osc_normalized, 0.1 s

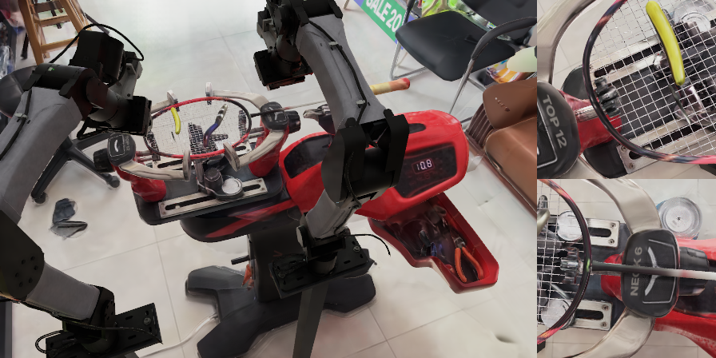R 283 -232 1211, 49 2 -87, 3 -100 0, 28. L 298 58 1182, 51 -27 -82, -47 -88 0, 50. Camera -367 23 1752, 59 -22 -77, -35 -94 0

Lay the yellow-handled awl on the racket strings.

[0.000, 0.000, 0.000, 0.000, 0.000, 0.000, 0.41, -0.001, 0.002, 0.003, -0.007, 0.002, 0.004, -0.09]
